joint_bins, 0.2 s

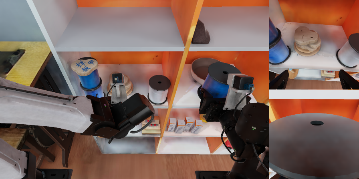R joints 49 11 13 -15 48 9, 217 -251 494, 99 1 -14, 1 -100 -1, 75. L joints -69 93 49 -13 -56 -56, 255 40 410, 88 1 -47, 5 -100 5, 92. Camera -93 -10 862, 65 2 -76, 1 -100 -1

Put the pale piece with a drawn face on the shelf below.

129 128 128 128 129 128 92 136 151 151 109 124 110 249
